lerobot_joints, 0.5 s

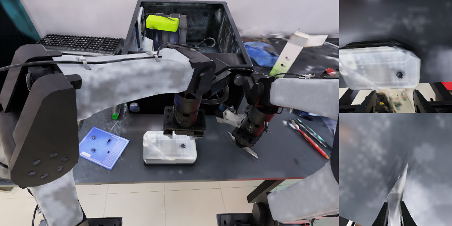R joints -2 87 47 -48 0 -48, 241 -239 31, 4 0 -100, 71 -70 3, 17. L joints -52 105 87 -71 -3 -47, 220 -38 114, 6 2 -100, -9 -100 -2, 52. Camera -67 10 564, 63 -3 -77, -3 -100 1
{"right_j1.pos": -2.2, "right_j2.pos": 86.6, "right_j3.pos": 46.9, "right_j4.pos": -48.1, "right_j5.pos": -0.3, "right_j6.pos": -47.5, "right_grip.pos": 19, "left_j1.pos": -52.3, "left_j2.pos": 105.3, "left_j3.pos": 87.3, "left_j4.pos": -70.8, "left_j5.pos": -3.3, "left_j6.pos": -47.2, "left_grip.pos": 56}

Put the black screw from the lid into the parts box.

{"right_j1.pos": -2.7, "right_j2.pos": 88.4, "right_j3.pos": 44.3, "right_j4.pos": -46.9, "right_j5.pos": -0.3, "right_j6.pos": -48.1, "right_grip.pos": 0, "left_j1.pos": -52.9, "left_j2.pos": 106.5, "left_j3.pos": 84.2, "left_j4.pos": -66.0, "left_j5.pos": -2.8, "left_j6.pos": -48.3, "left_grip.pos": 55}
